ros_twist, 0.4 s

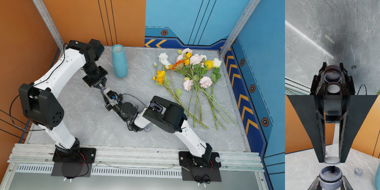R 295 183 125, 69 71 15, 70 -70 12, 25. L 297 190 169, -1 -14 -99, 71 -70 9, 18. Camera -139 -12 837, 51 0 -86, 3 -100 2

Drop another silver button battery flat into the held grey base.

right_twist: {linear: {x: 0.000, y: 0.000, z: 0.000}, angular: {x: 0.00, y: 0.00, z: 0.00}}
right_gripper: {position: 0.000}
left_twist: {linear: {x: 0.001, y: 0.001, z: -0.013}, angular: {x: 0.00, y: 0.00, z: 0.00}}
left_gripper: {position: 0.006}
